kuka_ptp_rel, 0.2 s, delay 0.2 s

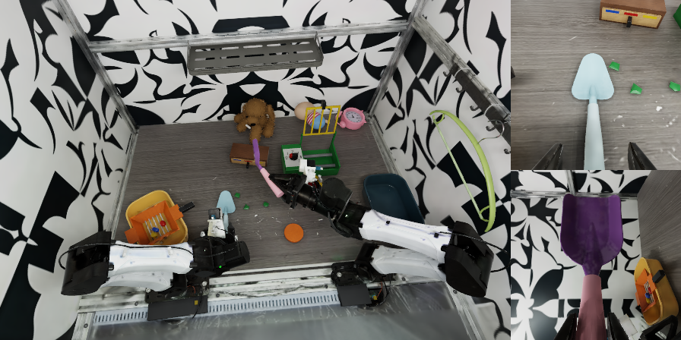R joints 50 56 27 29 -4 89, 224 -21 277, 58 81 -2, 0 -3 -100, 23. L joints -84 60 23 -34 -55 -70, 163 151 101, 83 -7 -55, -5 -100 5, 49. Camera -181 50 940, 56 -3 -83, -8 -100 -2

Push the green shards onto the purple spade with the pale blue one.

R: GRIP(0.0)
L: PTP_REL {A1 -1.94, A2 5.14, A3 0.13, A4 0.65, A5 -0.62, A6 -4.15}
L: GRIP(49.0)
